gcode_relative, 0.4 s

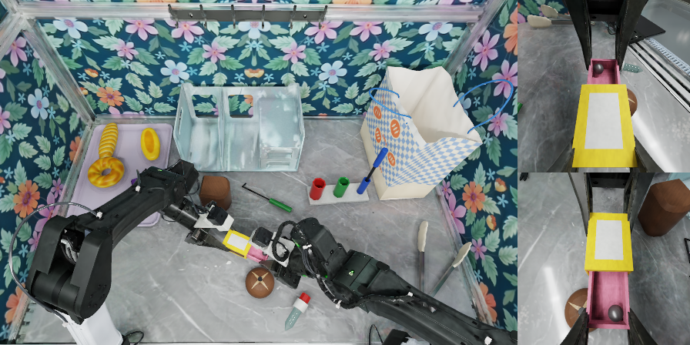R 210 -33 135, 30 65 -69, 92 -40 3, 36. L 253 60 131, -36 -80 -47, -91 41 0, 43. Camera -5 -2 853, 53 -1 -85, 0 -100 1

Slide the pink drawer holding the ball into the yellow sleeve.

T1 G91 G1 X3.0 Y7.4 Z0.7 A0.4 B0.0 C0.5 S24.3
T2 G91 G1 X-1.4 Y-0.8 Z1.0 A-0.3 B0.6 C0.3 S32.0
